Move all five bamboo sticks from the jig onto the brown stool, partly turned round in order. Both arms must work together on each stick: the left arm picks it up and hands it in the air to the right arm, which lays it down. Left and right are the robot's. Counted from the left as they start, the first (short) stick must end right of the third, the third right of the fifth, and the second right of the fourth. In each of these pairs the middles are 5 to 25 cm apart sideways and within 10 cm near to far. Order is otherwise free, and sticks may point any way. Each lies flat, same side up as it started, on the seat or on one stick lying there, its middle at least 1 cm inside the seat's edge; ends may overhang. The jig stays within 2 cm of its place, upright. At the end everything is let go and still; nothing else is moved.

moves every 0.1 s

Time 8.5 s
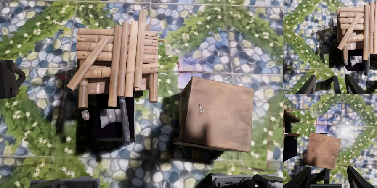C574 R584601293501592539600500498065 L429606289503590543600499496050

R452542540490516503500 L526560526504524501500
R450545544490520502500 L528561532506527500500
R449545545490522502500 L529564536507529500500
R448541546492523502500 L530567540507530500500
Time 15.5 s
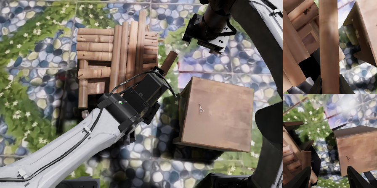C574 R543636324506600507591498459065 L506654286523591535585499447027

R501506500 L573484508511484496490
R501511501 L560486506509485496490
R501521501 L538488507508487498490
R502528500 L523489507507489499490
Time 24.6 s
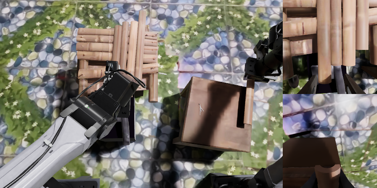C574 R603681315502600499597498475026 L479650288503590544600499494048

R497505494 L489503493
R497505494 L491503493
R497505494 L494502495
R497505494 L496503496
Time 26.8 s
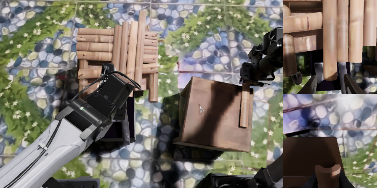C574 R601689313500600497597499476026 L476651286502591542600500495048

R500511500
R500500500
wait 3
R500500501500500500514 L501508501
R500500501501500500511 L500517502
R501492501501500500510 L501522503
R501484501 L502523506
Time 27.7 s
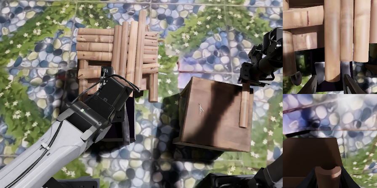C574 R601689313500600498597499476037 L475655285501591542600501495048

R500470500 L505518508
R499457500 L505514508
R489438503501501500500 L505509507
R480423508503502499500 L504508505
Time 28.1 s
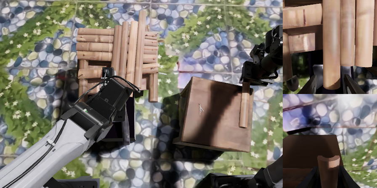C574 R601683313500600497597499476037 L476657286502590543600500495048

R459421511505504499500 L503508504
R439429508504506499500 L502508503
R428438504502508499500 L502508503
R428443503501510499500 L502508502
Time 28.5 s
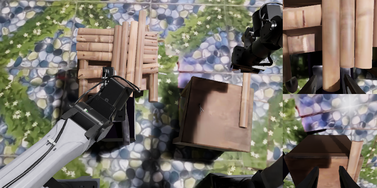C574 R582666319501600502597500477037 L476658287502590543600500495048

R433441503502513498500 L502507502
R436440503503514497500 L502504501
R437441502503515497500 L502501501
R438445500502515496500
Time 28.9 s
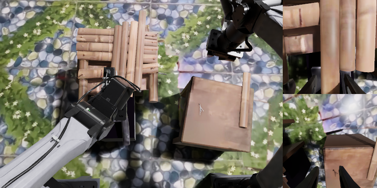C574 R557650325499600509596504471037 L476659287502590543600500495048

R450457497500514495500
R462470493497513494500
R481483489495511493500
R493487489495510493500
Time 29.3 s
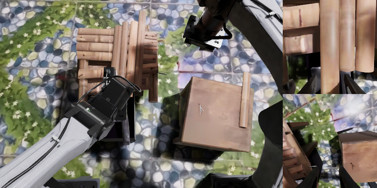C574 R541641328499599511593505465037 L476659287502590543600500495048

R503490489496508494500
R507492490497506494500
R508493492498504495500
R507493494499503495500
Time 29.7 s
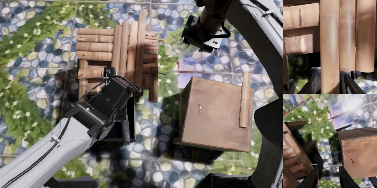C574 R540640326501600509592503461037 L476659287502590543600500495048

R506493495500502495500
R506493495500502495500
R505494496500502496500
R503494497
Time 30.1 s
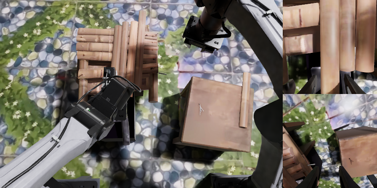C574 R542639325504600508591499459037 L476659287502590543600500495048

R501496498
R500498499
hold
hold
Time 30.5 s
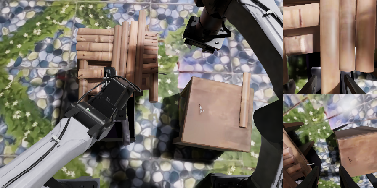C574 R542639325506600508591498459037 L476659287502590543600500495048

hold
hold
R499499501500499501528 L499500500500499500460
R500499501500499501528 L499500500500499500460
R500499500500499500515 L499500500500499500473
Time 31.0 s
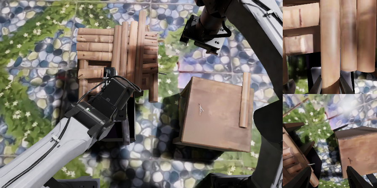C574 R542638325505600508591499459064 L476659287502590543600500495026

L499500500500499500475
L500500500500499500475
L500500500500499500475
hold
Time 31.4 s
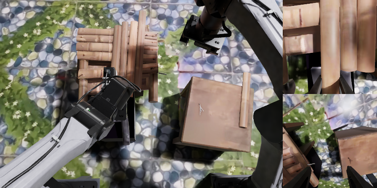C574 R542638325505600508591498459064 L476659287502590543600500495026

hold
L499492500
L499485500
L504473498500501500490
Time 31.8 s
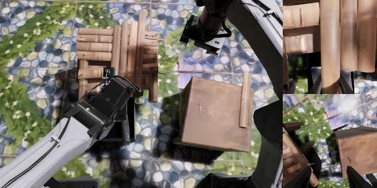C574 R542638325506600508591498459064 L476659287502590543600500496026

L509460497501502500490
L531463490503507499490
L552471482506513498490
L565483476507516498490
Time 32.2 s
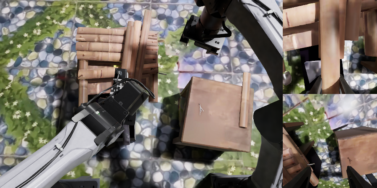C574 R542638325506600508591498459064 L484653283504591541599500489026

L566489476507516498490
L566492482508514498490
L569492485509513497490
R500507501 L565490490510511495490
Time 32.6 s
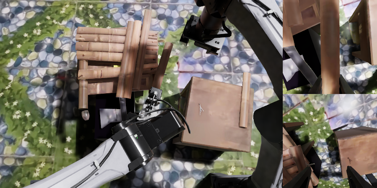C574 R542638325506600508591498459064 L505655270512591540594503467026

R500513501 L560487494510509494490
R501522502 L544485500509505493490
R500529506 L534485504508503494490
R499527510504501502500 L523485507507501494490
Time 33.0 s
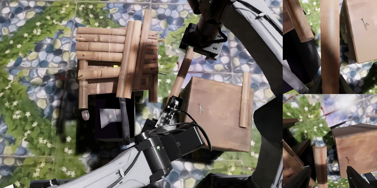C574 R543646322508600503591494460064 L515656267516589542592503460026

R498523514506501503500 L518485509506500495490
R498515514506501503500 L516485508506500495490
R498508515507501503500 L515485508505500495490
R498503513506501503500 L515485508505500495490
